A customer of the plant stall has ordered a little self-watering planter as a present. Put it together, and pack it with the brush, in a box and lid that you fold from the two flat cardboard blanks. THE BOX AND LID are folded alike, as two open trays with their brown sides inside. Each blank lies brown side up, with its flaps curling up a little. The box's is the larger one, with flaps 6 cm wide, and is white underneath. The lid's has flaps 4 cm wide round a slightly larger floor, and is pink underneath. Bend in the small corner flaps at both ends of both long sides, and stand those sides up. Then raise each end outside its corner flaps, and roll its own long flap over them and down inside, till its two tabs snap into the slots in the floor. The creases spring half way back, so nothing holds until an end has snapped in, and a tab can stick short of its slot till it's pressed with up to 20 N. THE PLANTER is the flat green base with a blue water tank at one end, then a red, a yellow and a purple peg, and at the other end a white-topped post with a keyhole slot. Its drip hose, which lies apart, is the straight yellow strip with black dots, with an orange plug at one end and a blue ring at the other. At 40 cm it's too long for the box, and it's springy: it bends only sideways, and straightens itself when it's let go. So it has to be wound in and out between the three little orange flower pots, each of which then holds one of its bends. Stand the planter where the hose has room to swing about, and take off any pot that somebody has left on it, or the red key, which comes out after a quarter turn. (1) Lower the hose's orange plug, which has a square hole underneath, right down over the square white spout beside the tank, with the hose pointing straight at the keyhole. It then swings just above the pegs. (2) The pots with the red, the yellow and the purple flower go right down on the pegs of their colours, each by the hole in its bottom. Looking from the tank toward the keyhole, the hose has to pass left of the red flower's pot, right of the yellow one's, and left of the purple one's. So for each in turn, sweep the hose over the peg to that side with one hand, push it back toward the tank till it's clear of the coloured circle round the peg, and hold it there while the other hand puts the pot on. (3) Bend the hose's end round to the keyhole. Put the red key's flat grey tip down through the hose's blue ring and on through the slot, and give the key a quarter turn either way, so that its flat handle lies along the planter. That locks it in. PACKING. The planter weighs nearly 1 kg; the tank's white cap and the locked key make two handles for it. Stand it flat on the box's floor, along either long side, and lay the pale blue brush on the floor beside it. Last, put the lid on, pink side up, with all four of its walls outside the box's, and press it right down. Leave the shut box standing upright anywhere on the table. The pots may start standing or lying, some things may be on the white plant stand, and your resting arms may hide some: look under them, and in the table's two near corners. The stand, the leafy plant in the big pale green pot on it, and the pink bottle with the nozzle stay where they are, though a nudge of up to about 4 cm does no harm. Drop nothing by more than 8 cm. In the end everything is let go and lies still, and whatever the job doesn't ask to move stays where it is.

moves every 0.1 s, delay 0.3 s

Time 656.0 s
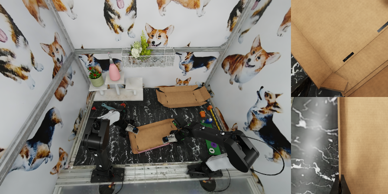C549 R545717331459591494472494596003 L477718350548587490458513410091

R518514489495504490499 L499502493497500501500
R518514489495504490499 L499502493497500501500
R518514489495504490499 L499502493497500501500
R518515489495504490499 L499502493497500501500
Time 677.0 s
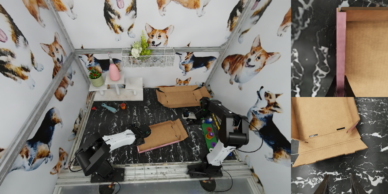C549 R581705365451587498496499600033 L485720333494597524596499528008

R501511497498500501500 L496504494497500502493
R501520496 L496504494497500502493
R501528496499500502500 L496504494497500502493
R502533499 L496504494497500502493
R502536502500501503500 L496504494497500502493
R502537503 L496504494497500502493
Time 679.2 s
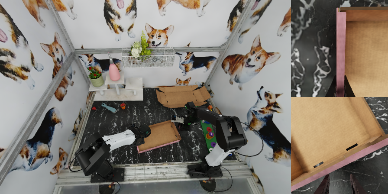C549 R564714358460592496523514596033 L484720333493597524596500528008

R494501497481532502500 L498504495497501502493
R491503496483531506500 L498504495497501502493
R489505496486531509500 L498504495497501502493
R488508495488531510500 L498504495497501502493
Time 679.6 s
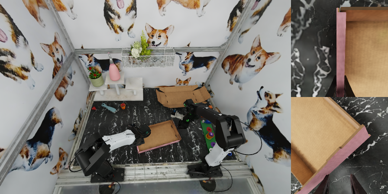C549 R563711359462592493551527582033 L484720333493597524596500528008

R489508498493531509500 L498504495497501501493
R490508502497530507500 L498504495497501501493
R490510503499529506500 L498504495497501502493
R490512504499528505500 L498504495497501502493
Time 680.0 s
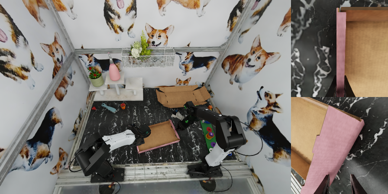C549 R561713355455589491569541559033 L484720333493597524596500528008

R490512505503523495500 L498504495
R491512507506519485500 L498504495
R494511508509515476500 L498504495
R500511512511515471500 L498504495
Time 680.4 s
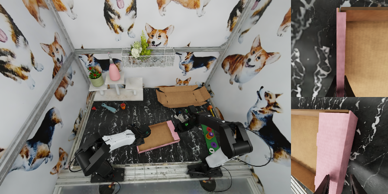C549 R559714353450586502580546538033 L484720333493597524596500528008

R501510512512512469500 L499504495
R499509511513509469500 L499504495
R500507512510507478500 L499504495
R501505512506507488500 L500504495
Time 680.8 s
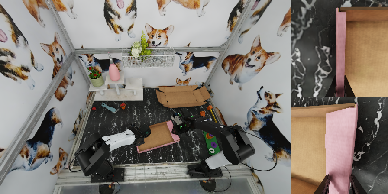C549 R556717351470595512591525533034 L484720333492597524596500528008

R501503512504506495500 L500504495
R501503511503505497500 L500504496
R500502511503503498500 L500504496
R500502511503503498500 L500504495
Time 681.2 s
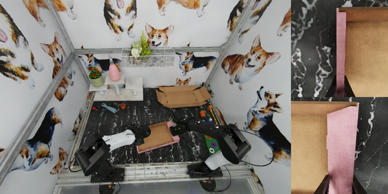C549 R555718351490598520595503531034 L484720332492597524596501528008

R500502511503503498500 L500504495
R500502511504503498500 L500504495
R500502511503503498500 L500504496
R500502511503502498500 L500504495
R500502511504502498500 L500504496
R500502511503502498500 L500504496
R500502511503502498500 L500504496
R500502511503502498500 L500504496
R500502511504502498500 L500504496
R500502511503502498500 L500504496
R500501511504502498500 L500504495
R500500510504502498500 L500504496
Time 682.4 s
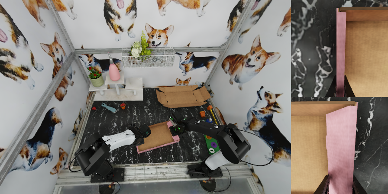C549 R555718351491598520595503530034 L484720332492597524596501528008

R500500510504502498500 L500504496
R500500510504502498500 L500504496
R500500510504502499500 L500504496
R500500510504502499500 L500504496
R500500510504502499500 L500504496
R500500510504502499500 L500504495
R500500510504502499500 L500504496
R503501511504502499467 L500504496
R507501511503502499467 L500504496
R505501509502501501485 L501504496
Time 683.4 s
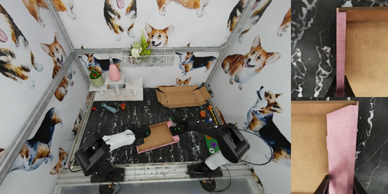C549 R555719351492598520595502530034 L484720332492597524596501528008

R503502507501500503493 L501504496
R504505502499499502493 L501504496
R506509498497499501493 L501504496
R505509497 L501504496
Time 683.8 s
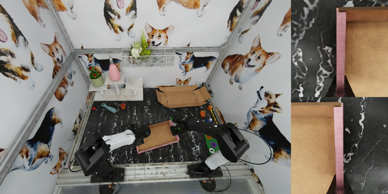C549 R558719353496598522596498528009 L483720332491597524596502528008

R505509497 L501504496
R505509497 L501504496
R506509497 L502504496
R506509497 L502504496
